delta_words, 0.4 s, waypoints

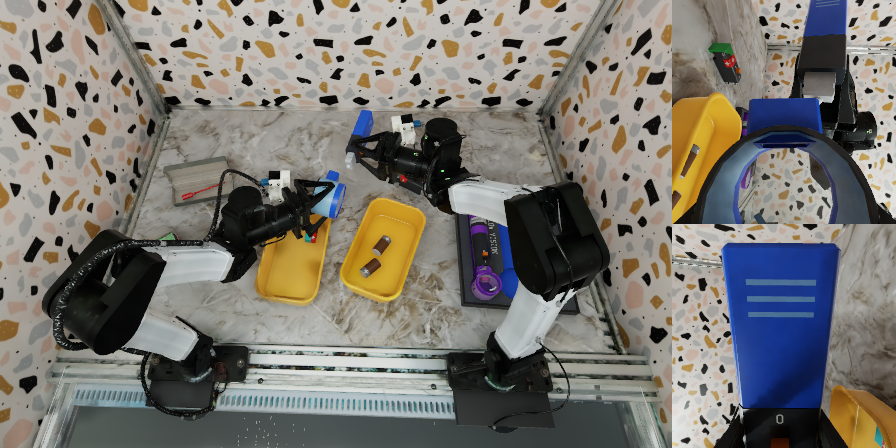R 36 636 549, -89 16 43, 18 98 2, 44. L -31 660 441, 85 12 51, 8 -99 11, 76. Camera 842, -2 87 50, 100 2 0

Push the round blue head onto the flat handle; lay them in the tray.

R right 3 up 2 near 1 tipnear 7 cw 2 tipleft 4 close 14 L right 25 up 31 near 8 tipaway 1 cw 2 tipright 11 close 13
